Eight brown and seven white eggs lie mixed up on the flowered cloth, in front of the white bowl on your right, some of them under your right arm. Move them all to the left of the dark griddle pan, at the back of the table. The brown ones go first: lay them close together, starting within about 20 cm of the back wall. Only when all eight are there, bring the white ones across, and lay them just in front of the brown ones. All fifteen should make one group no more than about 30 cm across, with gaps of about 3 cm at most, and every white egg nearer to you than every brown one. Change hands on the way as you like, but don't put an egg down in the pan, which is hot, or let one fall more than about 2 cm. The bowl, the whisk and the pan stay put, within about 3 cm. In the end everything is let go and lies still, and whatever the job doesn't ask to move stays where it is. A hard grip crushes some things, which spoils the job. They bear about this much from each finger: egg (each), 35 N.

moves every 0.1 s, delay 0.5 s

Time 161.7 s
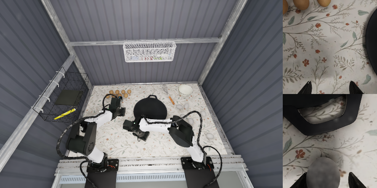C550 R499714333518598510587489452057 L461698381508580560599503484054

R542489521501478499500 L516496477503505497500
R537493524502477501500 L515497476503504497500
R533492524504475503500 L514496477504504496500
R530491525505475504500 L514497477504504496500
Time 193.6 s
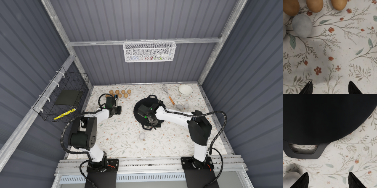C550 R520702346517598513598484491056 L452700387508579561599499488052

R525497526503473504500 L528492471505506495500
R524497527504473504500 L526493471505506496500
R524497527504473504500 L526493471504506496500
R525497527504473504500 L525493471504505496500
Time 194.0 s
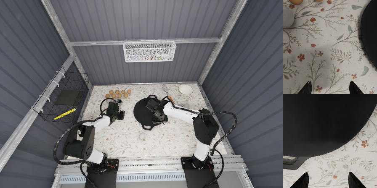C550 R532702355514598515598484514056 L461700375516577562597498478055

R525496527504472504500 L524494472504504496500
R525497527504472504500 L523496471504504496500
R524497528504472504500 L522496471503504497500
R523498529504472504500 L522495471503504497500
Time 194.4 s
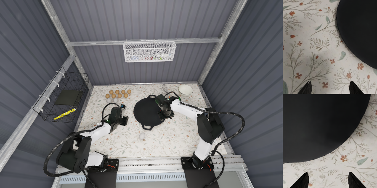C550 R543703363511598517593484533056 L470699364524574562595495469055

R522498532504472504500 L522495471503503497500
R522499533505473504500 L520498470502503497500
R522499533505473504500 L518501469501502497500
R523499532505473504500 L518501469501502498500
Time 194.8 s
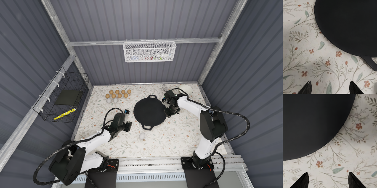C550 R554703370507598518584485552056 L479699352532572562592493460055

R522499532504473504500 L517501471501501498500
R513499522503479504500 L510500481
R510499517502480504500 L506501485501498499500
R508499513502482504500 L504501486501498499500
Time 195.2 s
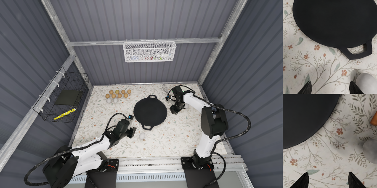C550 R565704377502598519572486568056 L487697342540569561587491452055

R508499514502484504500 L506501484501499499500
R508499513502487504500 L505500487501499499500
R507499510501489504500 L503500491
R504499509501490504500 L501500493501498500500
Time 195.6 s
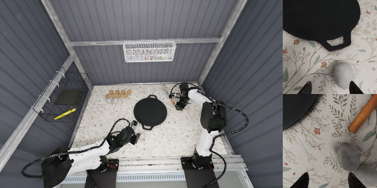C550 R573704385497598521559485579056 L494697332546567558584490446055

R502499508501492504500 L501501494
R502499507501493504500 L501501495
R502499507501494504500 L501501494501498501500
R502499507502494504500 L501501494501499501500
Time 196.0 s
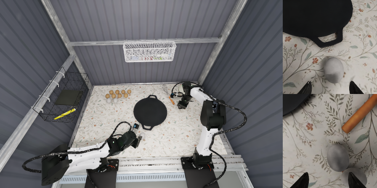C550 R578704389494598520547485587056 L497697327548566558582489445055

R501500506502495504500 L500502496
R498500504501496504500 L498502499
R496499504501497504500 L497502500
R496499504501498504500 L497502501
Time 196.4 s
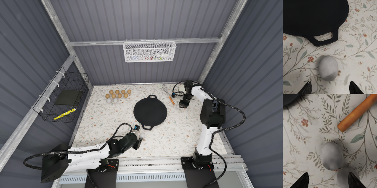C550 R580704391493598520541485590056 L499697324549565558582488444055

R496499503501498504500 L497502500
R496499502501498504500 L498502500
R496499502501499503500 L498502500
R498499502 L498502501
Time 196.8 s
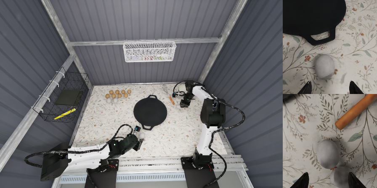C550 R582705391492598520539485591056 L500697323550565557582488443055

R498499502 L498501501
R499499502
hold
hold
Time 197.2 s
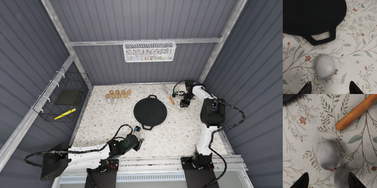C550 R582705392490598520538485591056 L500697323549565558582488444055

hold
R501508502499498500500 L502508504499500503500
R501515503497495500500 L505515508498501506500
R500524503495492500500 L510523513497502510500
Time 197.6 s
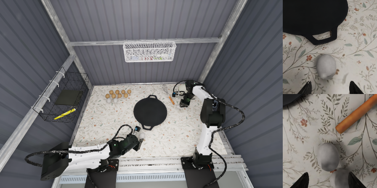C550 R581704392488597520538486592056 L499697323548565559583489445055

R499528502494490499500 L516520519497503510500
R498525499494492500500 L524512520497503507500
R497521498495494500500 L527507520497502504500
R497513497496496500500 L523502515498502502500
R497509498497497500500 L518501511498502501500
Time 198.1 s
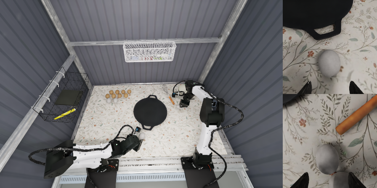C550 R581707393488598518536487593056 L498703324542571557584495446055

R497504498 L513497506
R497502497 L510496504
R498501496 L508496503
R498501496 L508496503
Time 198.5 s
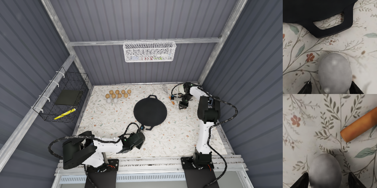C550 R581715393487598512529493595056 L501712329530579553584504446055

R498501496498499500495 L508496502500501498495
R498501496498499500495 L508495502500501497495
R499501496498500500494 L507496502500501498494
R499500497499500500494 L506497502500501498494
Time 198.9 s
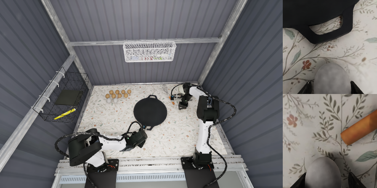C550 R581717394487598511528493596056 L503713330529580553584505446055

R500500498499500500494 L504497501500501498494
R500500499500500500494 L502499501500500499494
R499500499500500500494 L501499500500500499494
R500500500500500500494 L501499500500500499494
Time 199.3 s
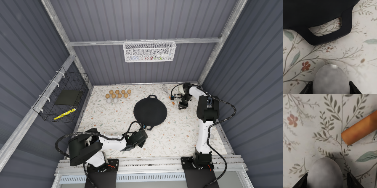C550 R581717394487599511528493596052 L503713331530580552584505446050

R500500499500500500494 L501499500500500499495
R500500499500500500495 L501499500500500499495
R500500500500500500495 L501499501501500500507
R500488499500500500507 L500490501
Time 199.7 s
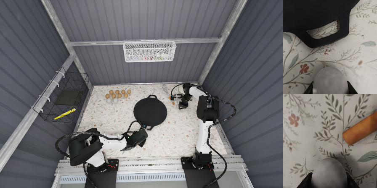C550 R581717393487599510528494596043 L504712331531580552584503445042

R500477499 L499480502
R498463498500505500500 L496470507501499500500
R496453498501510501500 L492464513501497500500
R487454487501516501500 L483473521500495501500
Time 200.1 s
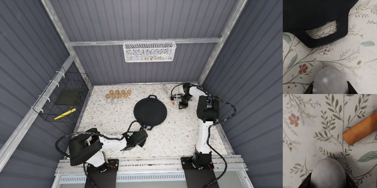C550 R581717393487599510528494596041 L505712331531580551583503445042

R479455478501520502500 L477484523499495503500
R470466470501523502500 L474496525498495504500
R467479465500524502500 L476498525498496503500
R468491466499526502500 L480497527500496501500
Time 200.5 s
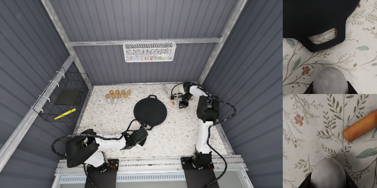C550 R581714393487599508529496596041 L505706333533578553584502446042

R470494471501527502500 L482497529500496501500
R471494476503528502500 L483499530500497501500
R471492477505528501500 L485498532501497500500
R471492478506528501500 L486497533502497499500
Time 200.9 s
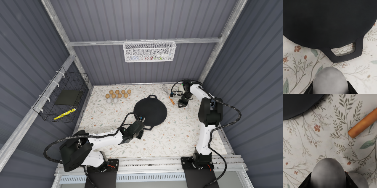C550 R575703386487599509543497590041 L499701342528578556588502453042

R471492479506528501500 L487495533502496499500
R472493479505529501500 L487495534502496499500
R472494480505529501500 L487494535502496498500
R472495480505530501500 L486495535502496498500
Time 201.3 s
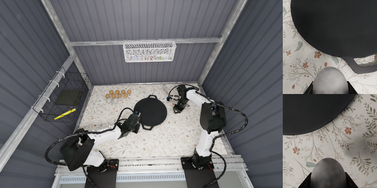C550 R564704373489599506562502579041 L491701352522579557592503460042

R472495480505530501500 L486496535502496499500
R470495481506530501500 L487496535503496499500
R469495483506530501500 L487495536503496499500
R468496485506530501500 L486495536503496499500
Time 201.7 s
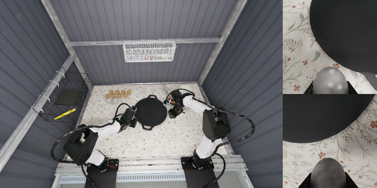C550 R554703363491599508577502564041 L485702363518579558594503467042

R467496486506531501500 L486495537502495499500
R466496488506531501500 L486495537502495499500
R465496488506532502500 L486496536502495499500
R464497491506532502500 L484497534502495499500
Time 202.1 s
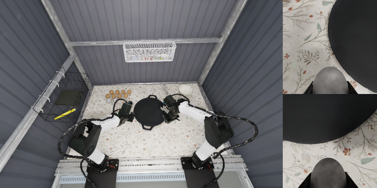C550 R544704354494599509589501545041 L479702374514579560596502474042

R461497494506532502500 L484498534501495499500
R458496497506531502500 L484498534501495499500
R458495497506531502500 L484498535501495500500
R460496495505531502500 L483499532500495500500
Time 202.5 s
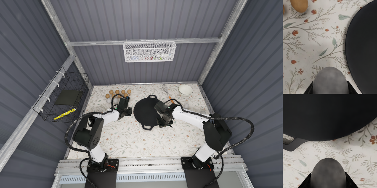C550 R533704346498599510597499525041 L473701386511578562598502481042

R462496493505531501500 L483501531500494500500
R463498491505530499500 L483506530498494500500
R465499491504529498500 L484509528497494500500
R477498497504523498500 L489508518496495500500
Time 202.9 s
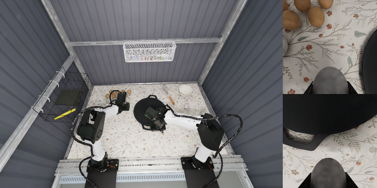C550 R522705341501599511600499504041 L468701396507577564599502487042

R484503499504521497500 L490512512496496500500
R489506501504518495500 L492514509496496500500
R487509500504516495500 L492516510496495500500
R489508500504513496500 L492515509496495500500
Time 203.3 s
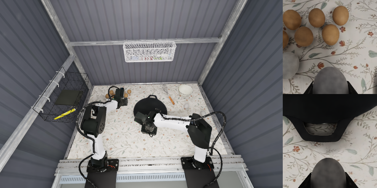C550 R507706336504599511597498478041 L461700410503576565600502494042

R495506502505510496500 L493512505497496501500
R498505505505507497500 L494509504498497501500
R500505507505505497500 L495508503498497501500
R500506507505503497500 L495508503498497501500
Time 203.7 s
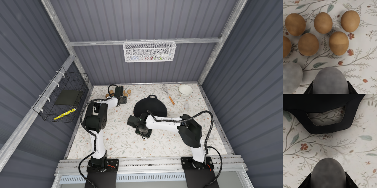C550 R501709333509599508592495461041 L459703415500577564600502497042

R499505507505502498500 L495508503498497501500
R498505507505502498500 L494508503498497501500
R497504507506502499500 L494508502498497501500
R497502507506501499500 L495506501498497501500
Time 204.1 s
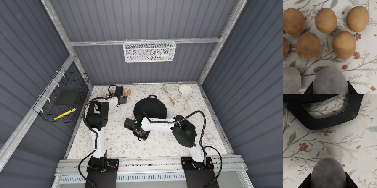C550 R499713332513599507589492454041 L458707417499579562600502499042

R496499508506501500500 L496504500
R497498508506501500500 L496502501
R497498508506501500500 L496502500
R497498508506501500500 L496502500
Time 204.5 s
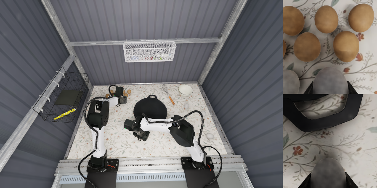C550 R500715332515599505588489454041 L457709418499579561600502499042

R497498508506501500500 L497503499
R497498507505501500500 L497502499
R497498505504501500500 L498501499
R498499503
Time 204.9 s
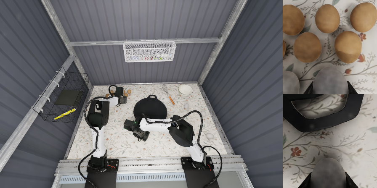C550 R500716332516599505588488454041 L457710419499579561600502500042

hold
hold
hold
hold
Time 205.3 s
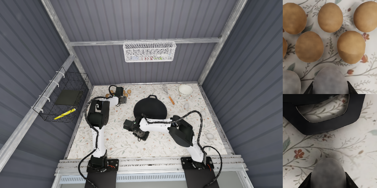C550 R499716333517598509587489453041 L456711419497580560600503502042

R500500499499500500515 L501499500501501500514
R500500499499500500514 L501499501501501500509
R500500499500500500509
hold
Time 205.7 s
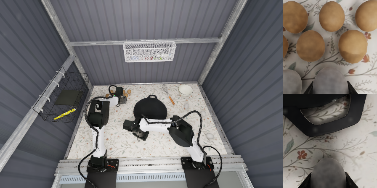C550 R499715334517598511587490452041 L456711418497580560600503502042

hold
hold
hold
R500489498 L501493494
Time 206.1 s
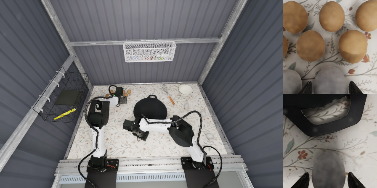C550 R499715334517598511587491452055 L456711418497580560600503502053

R499478496 L501487488
R500464496 L501478480
R503455496 L501468474
R517458503 L504463470501503499500
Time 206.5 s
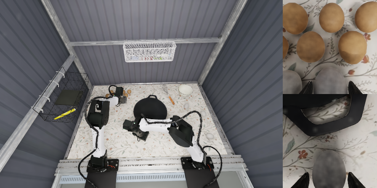C550 R499715334517598511587491452055 L456711419497580560600503502052

R529461510500501500500 L507467467502505498500
R540470517 L511479462500507498500
R546482523501501499500 L516488460499509498500
R549492526 L521493461500510498500
